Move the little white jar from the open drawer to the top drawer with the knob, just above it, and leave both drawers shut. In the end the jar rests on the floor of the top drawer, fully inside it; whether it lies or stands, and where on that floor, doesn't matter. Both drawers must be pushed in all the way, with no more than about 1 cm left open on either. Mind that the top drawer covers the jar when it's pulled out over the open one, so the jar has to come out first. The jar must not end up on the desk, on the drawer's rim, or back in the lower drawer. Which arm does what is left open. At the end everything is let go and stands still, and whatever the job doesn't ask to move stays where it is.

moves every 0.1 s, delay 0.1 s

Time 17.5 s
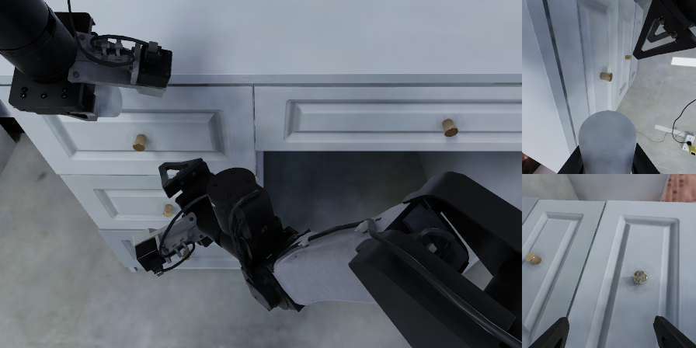C553 R460615339431528567476404516080 L445573339498592538498538408040

R490482514508502500500
R492494513505502500500
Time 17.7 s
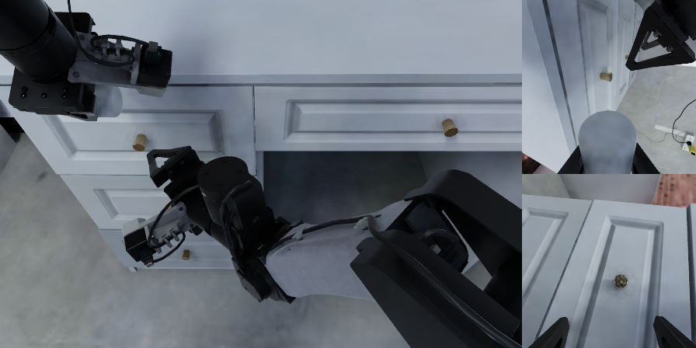C553 R457610341431524568477403510080 L445573339498592538498538408040

R492499514503502500500
R493500512502502500500
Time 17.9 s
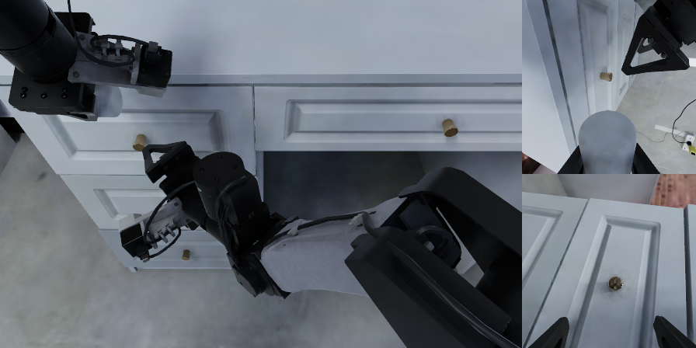C553 R456610343431523568476403508080 L445573339498592538498538408040

R495498511502502501500
R495497511503503501500
